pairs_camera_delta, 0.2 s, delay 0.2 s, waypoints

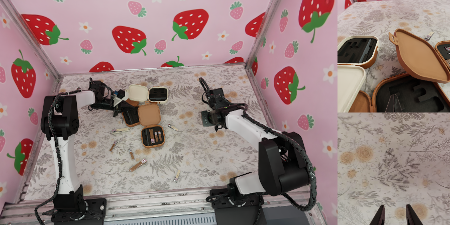R 186 26 888, -3 7 100, 99 -14 4, 29. L -185 -24 986, 92 13 36, 8 85 -51, 0. Camera 849, -2 -56 -83

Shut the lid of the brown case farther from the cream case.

R: position x=-7 y=-5 z=+5 rotation rx=+1.8 ry=-2.3 rz=-0.4 grip=+1 | L: position x=+4 y=+5 z=-5 rotation rx=-2.1 ry=+3.1 rz=-0.4
